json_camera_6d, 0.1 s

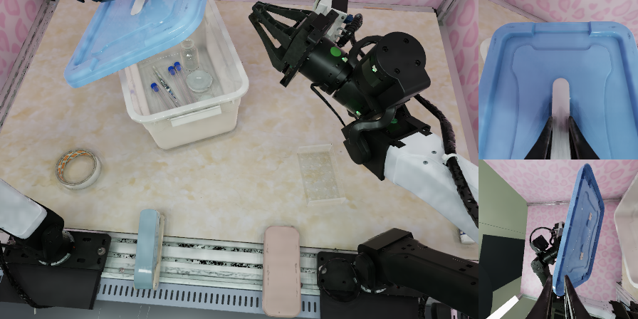R 28 -197 459, -79 -62 3, -23 34 91, 16. L -158 -272 533, 39 -9 92, 89 -21 -40, 21. Camera 700, 0 -43 -90
{"right": {"position": [0.028, -0.197, 0.459], "rotation": [0.571, -0.712, 0.409, -0.231, 0.339, 0.912], "gripper": 0.016}, "left": {"position": [-0.158, -0.272, 0.533], "rotation": [-0.232, -0.973, -0.001, 0.893, -0.213, -0.397], "gripper": 0.021}}

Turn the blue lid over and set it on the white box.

{"right": {"position": [0.038, -0.193, 0.485], "rotation": [0.504, -0.787, 0.356, -0.010, 0.406, 0.914], "gripper": 0.016}, "left": {"position": [-0.169, -0.284, 0.559], "rotation": [-0.309, -0.944, -0.117, 0.947, -0.294, -0.125], "gripper": 0.000}}
